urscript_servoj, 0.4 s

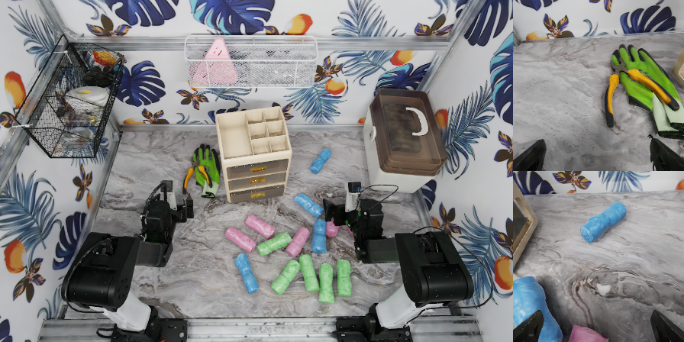R joints 2 95 23 45 -9 2, 388 -260 62, 87 20 -45, 18 -98 -11, 94. L joints -7 95 22 50 -8 0, 395 283 76, 92 3 -40, 1 -100 -6, 94. Camera -86 26 944, 56 -1 -83, -1 -100 1
servoj([0.0431, 1.6587, 0.4014, 0.7898, -0.1621, 0.0357]) # right
rq_move(0) # right
servoj([-0.1289, 1.6495, 0.3857, 0.8715, -0.1421, -0.0041]) # left
rq_move(0) # left

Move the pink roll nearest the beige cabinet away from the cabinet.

servoj([0.1435, 1.5809, 0.3854, 0.7293, -0.0659, 0.0728]) # right
rq_move(32) # right
servoj([-0.1134, 1.5467, 0.4339, 0.7129, -0.0809, 0.0207]) # left
rq_move(33) # left
